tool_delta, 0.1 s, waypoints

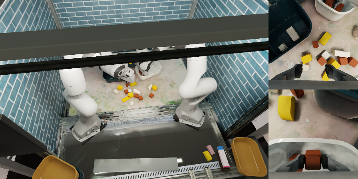R 64 1148 1047, 3 100 -2, -51 3 86, 34. L -91 1070 876, -1 100 0, 90 1 -44, 51. Camera 1191, 0 81 59, 100 0 0

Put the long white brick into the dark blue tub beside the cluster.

R504505502498502502510 L458533522500500529502
